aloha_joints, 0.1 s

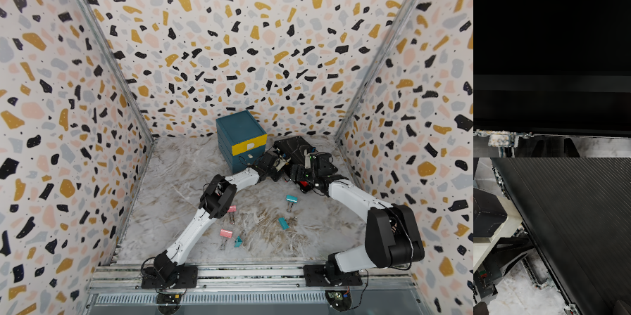R joints 8 85 50 -9 1 12, 402 -248 140, 72 8 -69, -1 -99 -13, 89. L joints -44 155 124 -7 11 10, 488 -187 24, 45 -67 -59, -84 -54 -3, 12. Camera -123 51 877, 64 0 -77, -1 -100 -1
[-0.765, 2.710, 2.172, -0.119, 0.200, 0.183, 0.13, 0.148, 1.492, 0.874, -0.153, 0.023, 0.217, 1.00]

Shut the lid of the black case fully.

[-0.763, 2.721, 2.151, -0.176, 0.198, 0.188, 0.12, 0.159, 1.543, 0.812, -0.084, 0.045, 0.263, 1.00]
